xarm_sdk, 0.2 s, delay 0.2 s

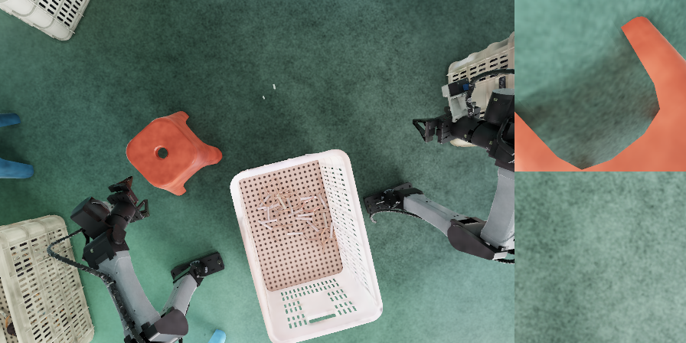R 278 -442 308, 44 0 -90, 3 -100 1, 93. L 361 448 155, 44 -20 -87, 89 -2 45, 93. Camera 351 86 985, -7 -3 -100, -34 -94 5
right.set_servo_cartesian([278.4, -441.9, 307.8, 179.3, -25.8, 2.1])
right.set_gripper_position(850)
left.set_servo_cartesian([361.4, 447.8, 155.1, 152.5, 10.1, 83.8])
left.set_gripper_position(850)

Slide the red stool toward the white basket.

left.set_servo_cartesian([381.3, 445.5, 144.4, 152.1, 19.4, 96.9])
